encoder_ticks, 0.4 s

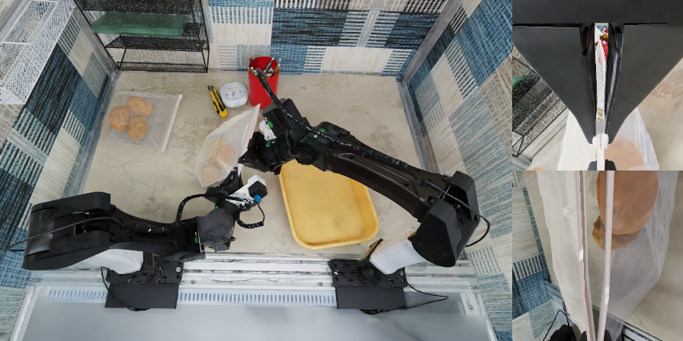R joints 47 89 73 -33 -21 67, 244 43 200, 15 68 -71, -16 -70 -70, 7. L joints -77 80 19 56 -67 40, 216 64 185, 98 -17 -5, -15 -69 -71, 2. Camera -108 20 832, 46 -1 -89, 1 -100 2
2580,3065,2879,1671,1810,2813,7,1175,2956,2262,2680,1283,2507,2

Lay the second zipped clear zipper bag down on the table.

2480,3169,2998,1613,1747,2729,0,1181,2947,2257,2680,1299,2513,0
